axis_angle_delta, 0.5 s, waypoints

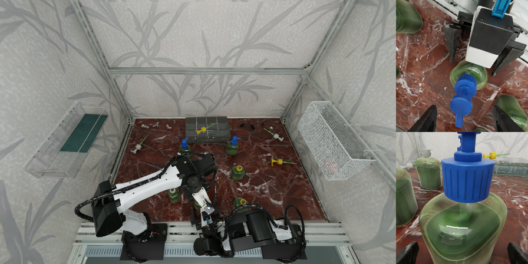R 111 47 33, 96 27 -9, 27 -96 2, 91. L 125 56 161, -4 -21 -98, -55 82 -15, 58. Camera -115 56 886, 64 1 -77, 1 -100 -1

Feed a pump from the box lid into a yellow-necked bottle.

right position: 0.0 0.1 0.2; rotation: 0.23 -0.75 -0.61 0.9; gripper: 9.2
left position: 4.7 -1.3 4.6; rotation: -0.76 0.03 0.65 15.3
